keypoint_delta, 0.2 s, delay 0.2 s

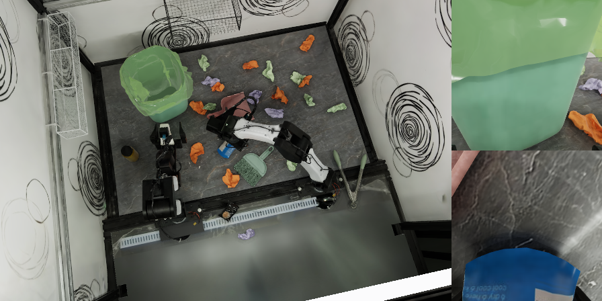R 50 1340 390, 11 99 13, 81 -1 -59, 66. L -225 1221 412, -8 14 99, 100 0 8, 92. Camera 1350, 1 97 25, 100 -1 0

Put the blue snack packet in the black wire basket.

R502502502512501492496499505
